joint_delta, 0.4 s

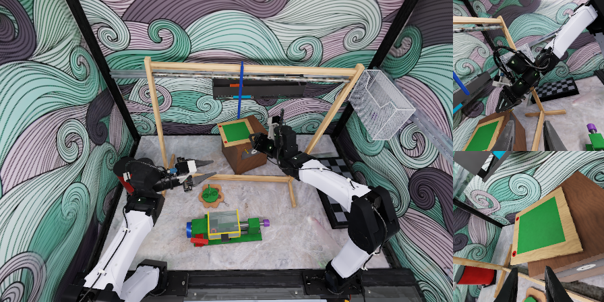R joints 27 99 76 3 -4 41, 469 -46 268, 80 49 -34, 20 -75 -63, 25. L joints -7 58 43 24 67 18, 247 113 368, 26 -96 6, -86 -26 -44, 30. Camera -128 68 888, 65 0 -76, -1 -100 0

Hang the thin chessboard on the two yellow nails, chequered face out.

R602504401810751666501 L500500500500500501499
